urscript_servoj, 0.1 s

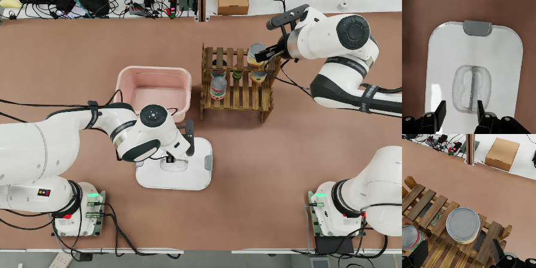R joints 68 -27 -33 -142 -39 150 37, 465 -218 375, 52 25 -82, 44 -90 1, 90. L joints -8 -9 -61 -150 -14 146 32, 177 125 144, 1 -3 -100, -100 -3 -1, 48. Camera -78 6 1063, 33 1 -94, 0 -100 -1
servoj([1.1858, -0.4679, -0.5729, -2.4696, -0.6892, 2.6160, 0.6531]) # right
rq_move(0) # right
servoj([-0.1328, -0.1643, -1.0627, -2.6134, -0.2424, 2.5446, 0.5500]) # left
rq_move(118) # left

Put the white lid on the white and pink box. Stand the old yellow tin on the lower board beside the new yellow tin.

servoj([1.1864, -0.4786, -0.5739, -2.4753, -0.6867, 2.6140, 0.6493]) # right
rq_move(1) # right
servoj([-0.1589, -0.1635, -1.0639, -2.6421, -0.2316, 2.5403, 0.6236]) # left
rq_move(119) # left
